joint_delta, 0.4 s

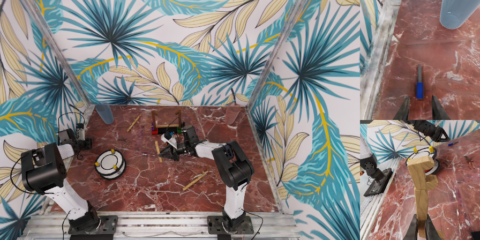R joints 27 110 58 7 -65 -20, 298 20 120, -15 94 -30, 93 3 -36, 11. L joints 26 106 52 7 15 15, 418 461 47, 70 6 -72, 8 -100 0, 29. Camera -110 -60 911, 63 -2 -78, 0 -100 2

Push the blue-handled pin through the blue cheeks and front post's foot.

R500500500500500500489 L495535505532498498501
